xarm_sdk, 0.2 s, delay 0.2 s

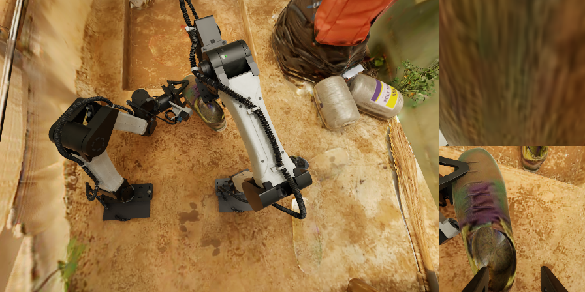R 291 -147 279, 41 0 -91, 28 -95 13, 48. L 390 -42 137, 50 -86 0, -7 -5 -100, 69. Camera -10 -123 744, 25 -5 -97, -6 -100 3
right.set_servo_cartesian([290.9, -146.9, 278.8, 172.1, -22.9, 19.4])
right.set_gripper_position(430)
left.set_servo_cartesian([390.2, -41.8, 136.6, -89.8, -5.0, -149.7])
left.set_gripper_position(627)

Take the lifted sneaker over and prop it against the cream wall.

right.set_servo_cartesian([267.7, -156.4, 274.4, 169.9, -14.0, 22.3])
right.set_gripper_position(435)
left.set_servo_cartesian([431.8, -3.8, 162.9, -84.4, -10.5, -146.5])
left.set_gripper_position(264)
